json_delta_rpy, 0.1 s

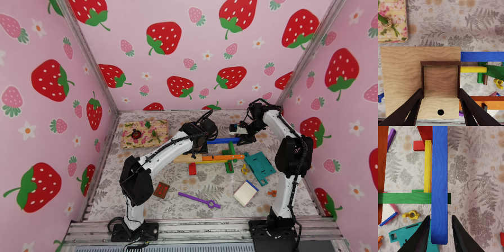R 397 -206 133, -5 49 -87, 100 4 -4, 41. L 321 37 181, 36 0 -93, 3 -100 1, 68. Camera -107 71 893, 63 -1 -78, -2 -100 0

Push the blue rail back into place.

{"right": {"position": {"x": 0.0, "y": 0.1, "z": 0.5}, "grip": 0.44}, "left": {"position": {"x": 0.1, "y": -0.3, "z": 0.1}, "grip": 0.28}}
